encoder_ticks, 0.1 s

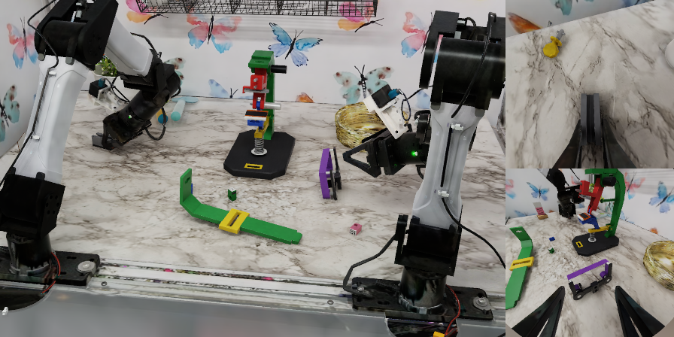R joints -13 82 27 6 -63 -45, 296 -212 108, 48 81 -33, 86 -51 -1, 68. L joints -12 128 85 -39 -44 -78, 445 338 18, 24 67 -70, 94 -35 -1, 22. Camera -722 -154 617, 87 12 -48, 14 -99 0
1895,2982,2360,2111,1335,1539,68,1914,3500,3020,1601,1543,1165,22

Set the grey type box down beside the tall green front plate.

1895,2982,2360,2111,1335,1539,68,1914,3465,3048,1541,1548,1164,11
